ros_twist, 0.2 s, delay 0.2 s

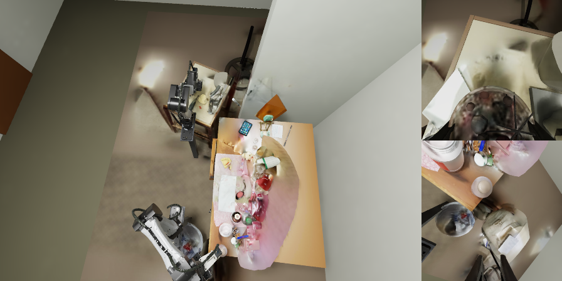R 192 -447 214, 34 -8 -94, 63 -72 29, 21. L 21 624 33, 5 68 -73, 100 -7 0, 65. Camera 193 -210 1236, -3 33 -94, 100 8 0

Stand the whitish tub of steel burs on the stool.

right_twist: {linear: {x: 0.000, y: 0.000, z: 0.000}, angular: {x: 0.00, y: 0.00, z: 0.00}}
right_gripper: {position: 0.020}
left_twist: {linear: {x: 0.020, y: 0.121, z: -0.080}, angular: {x: -0.02, y: 0.02, z: -0.04}}
left_gripper: {position: 0.059}
